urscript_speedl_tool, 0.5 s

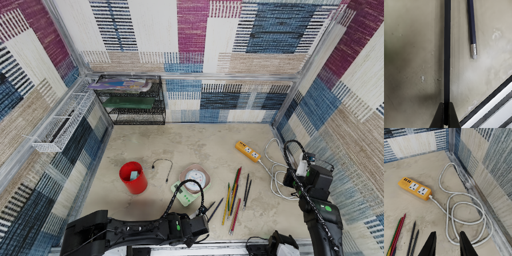R 442 637 339, 26 55 79, 95 0 -32, 28. L 14 836 163, 23 94 25, 71 2 -71, 5. Camera 872, 2 74 67, 100 -2 0

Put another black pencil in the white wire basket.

speedl(in_tool([0.000, 0.000, 0.000, 0.00, 0.00, 0.00]), a=5) # right
rq_move(174) # right
speedl(in_tool([0.000, -0.198, -0.177, 0.44, 0.18, -0.32]), a=5) # left
rq_move(255) # left
